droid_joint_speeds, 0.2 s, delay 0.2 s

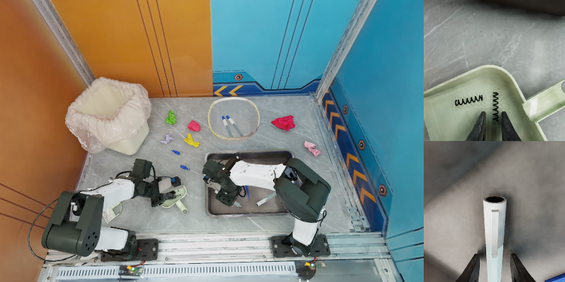R joints 53 105 62 -48 0 -3, 182 -64 18, -1 -3 -100, 83 -56 0, 33. L joints -12 81 26 -19 35 61, 203 167 19, 11 -60 -79, -98 -21 3, 18. Camera -120 -8 912, 55 1 -84, -2 -100 -2

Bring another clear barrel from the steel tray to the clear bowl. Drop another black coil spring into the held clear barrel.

[0.00, -0.01, -0.02, 0.06, 0.00, 0.03, 0.64, -0.01, 0.01, 0.00, 0.02, 0.00, -0.01, 0.82]
